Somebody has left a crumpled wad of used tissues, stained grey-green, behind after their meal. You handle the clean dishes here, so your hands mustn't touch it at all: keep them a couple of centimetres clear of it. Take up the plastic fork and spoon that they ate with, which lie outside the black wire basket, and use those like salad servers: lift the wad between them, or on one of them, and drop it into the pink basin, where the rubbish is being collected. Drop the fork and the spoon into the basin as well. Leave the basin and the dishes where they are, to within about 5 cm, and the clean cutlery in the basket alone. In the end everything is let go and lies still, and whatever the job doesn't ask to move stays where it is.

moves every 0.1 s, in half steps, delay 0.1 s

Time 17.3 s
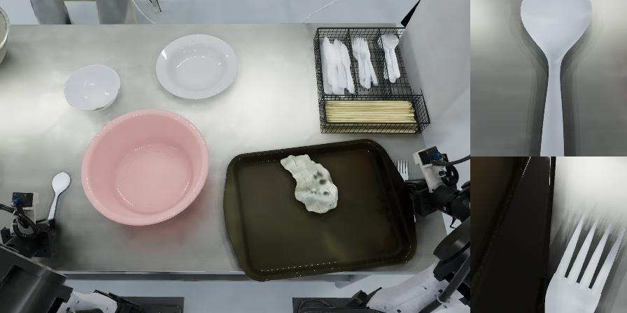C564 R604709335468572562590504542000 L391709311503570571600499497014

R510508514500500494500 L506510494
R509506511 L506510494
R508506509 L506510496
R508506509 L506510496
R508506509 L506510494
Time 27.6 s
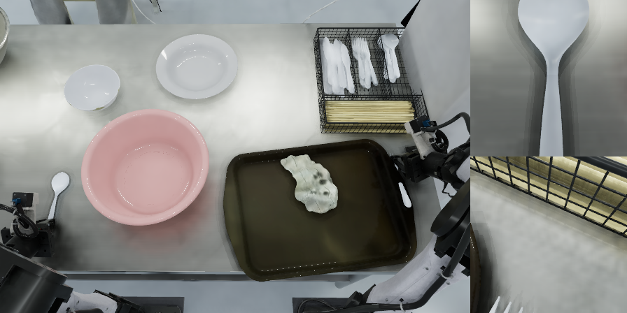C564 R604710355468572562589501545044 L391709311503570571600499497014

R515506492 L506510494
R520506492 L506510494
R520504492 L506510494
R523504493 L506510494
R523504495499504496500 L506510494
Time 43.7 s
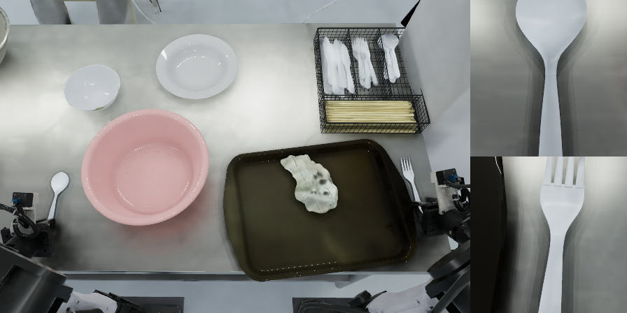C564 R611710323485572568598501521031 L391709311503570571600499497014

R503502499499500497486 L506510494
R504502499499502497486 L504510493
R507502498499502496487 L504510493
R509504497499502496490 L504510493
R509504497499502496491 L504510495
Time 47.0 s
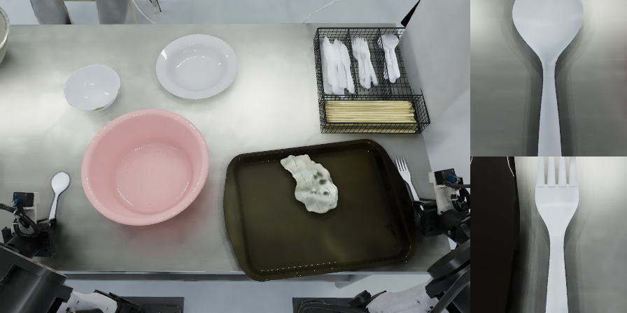C564 R609710323483572568598503522012 L391709312504570571600498496014

R509504497 L501510492494498500495
R509504497 L501510492494498500495
R509504497 L501510492494498500495
R509504497 L501510492
R509504497 L500510494
R509504497 L501510492
R509504497 L501510492
R509504497 L501510492
R509504497 L501510492
R509504497 L501510492
R509504497 L501510492
R509504497 L501510492
R509504497 L500510494
R509504497 L501510492
R509504497 L501510492
R513492500505502497490 L497494495503498499490
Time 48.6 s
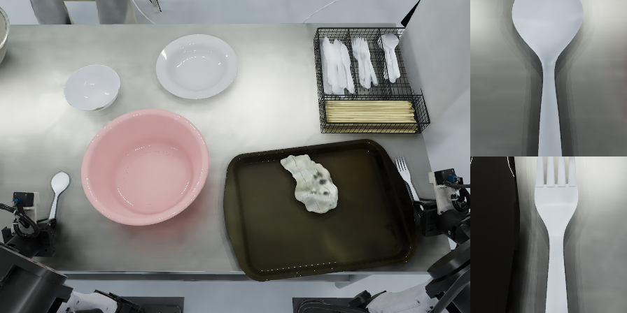C564 R609710323483572568598503522012 L391709312504570571600498496013

R516482503513502498490 L497480497511498499490
R517458506523502501490 L494454498519498500490
R518434508533502503490 L493430502527500501490
R513408513533500503490 L485394508532500504490
R504382520533496503490 L473360516536500512490
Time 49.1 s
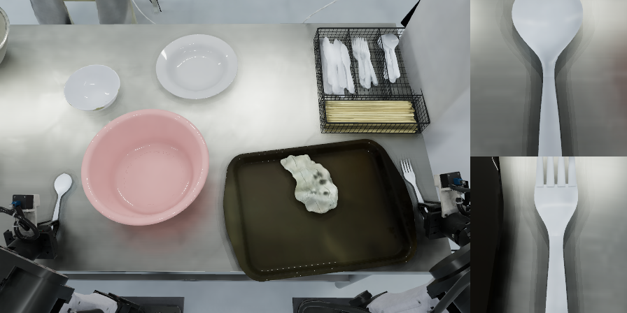C564 R611709321484570569598504519011 L394708310508569572600491497013

R508376528531494496490 L463346523534500518490
R520378534531494489490 L456342525533500522490
R517392531528494492490 L461354521527500520490
R509400528523488493490 L466358520521500518490
R505402529520484490490 L469356523519500519490
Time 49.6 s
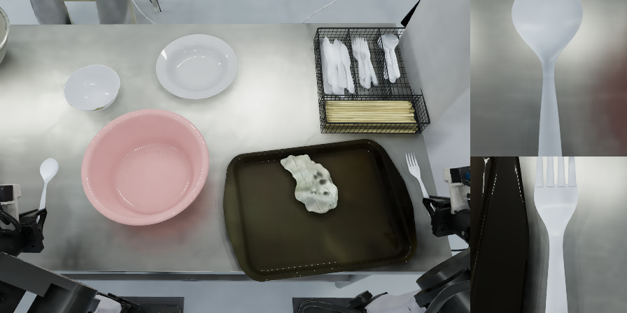C564 R610699321480569570598508520011 L394690312510562578599489497013

R506406532520482485490 L470362526516502520490
R501410534516474484490 L485370533510506520490
R494414536510466482490 L499378542504510518490
R496424537511462480490 L521396545499514521490
R499442535508462482490 L537410546494518523490
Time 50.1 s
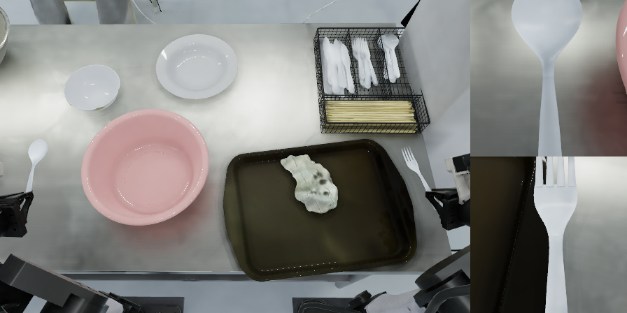C564 R607691322471572563594509532011 L395674317513564576599488493013

R503454530511470485490 L533428534497514522490
R503458530512470483490 L536438531497516522490
R499456529509468484490 L545446530496520520490
R499456529509468484490 L546446532497520520490
R500458532510468482490 L549446531501522523490
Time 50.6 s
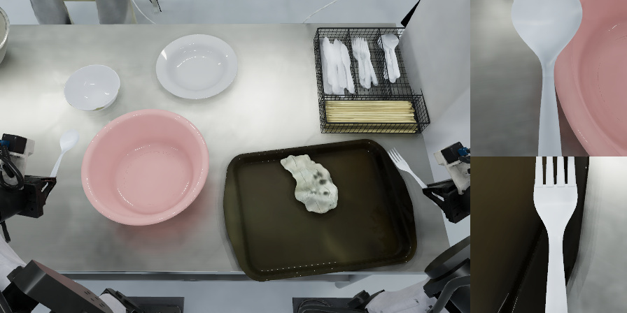C564 R605689323463578549586509551011 L408671323523573564597488479013

R499460529509468484490 L554448529501524522490
R499462529511470487490 L554448527504524520490
R499464529511470487490 L555448525506524521490
R499464529511470485490 L561450520506526519490
R498464531511470485490 L563448521507526517490
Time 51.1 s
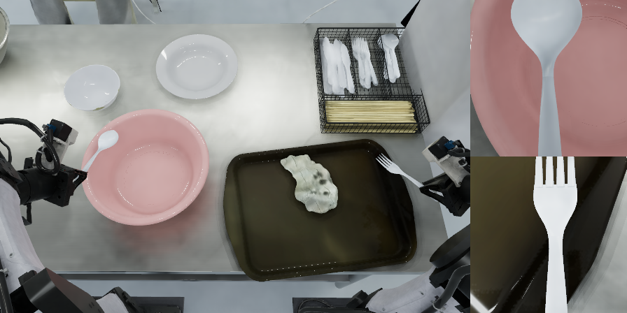C564 R603688324458584535574508567011 L423672326531581549591489461013

R498466531513472487490 L564450522509526518490
R499468529512474489490 L567452520511526516490
R497470528512474489490 L572452518512526515490
R499470529515482492490 L543450516513516511490
R499472529516482491490 L543452516513516511490
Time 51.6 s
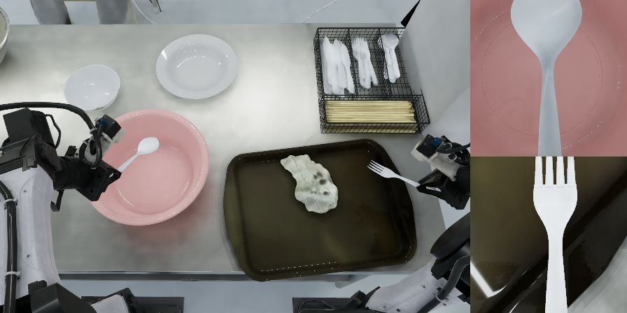C564 R601688325458588523560508580011 L440672326535587536581490442013

R497472528515480492490 L554452516516518509490
R492474529513476492490 L573456514514526509490
R497472528515482492490 L548454514515516507490
R497474528515484492490 L547454511515516505490
R497474528515482494490 L556456508517518506490
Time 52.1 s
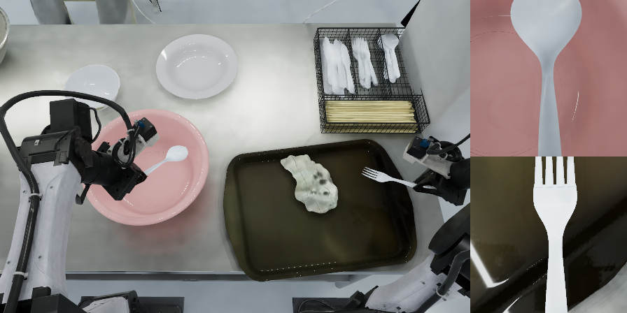C564 R600689325460590515548507587011 L453673325536590526571491430013

R494476530515480494490 L575458504515524505490
R497476528516486497490 L552458507516516503490
R497474528516490497490 L551460504516516501490
R497474528516490497490 L560464503515518501490
R494474532513490498490 L577466498515522501490
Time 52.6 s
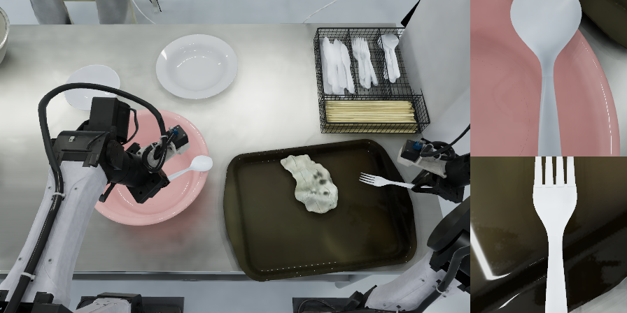C564 R599690325462592509538507592011 L466674322535592518559493420013

R494474530515494499490 L557466506515514499490
R496474530515496501490 L555472506513514498490
R497474528516496501490 L564478504514514496490
R494474530515496501490 L580484499514520496490
R494474530516496501490 L558480503512512496490
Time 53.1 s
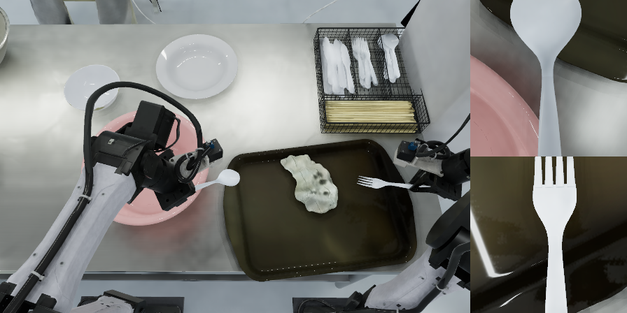C564 R599691326463593505533508594011 L479675318535593512546494411013

R494474532516496501490 L555492499509510497490
R496474530516498501490 L561502499509510497490
R494476532515498501490 L570510494509512497490
R494476532515498501490 L559520492506508496490
R496474532514498503490 L547520497506504496490
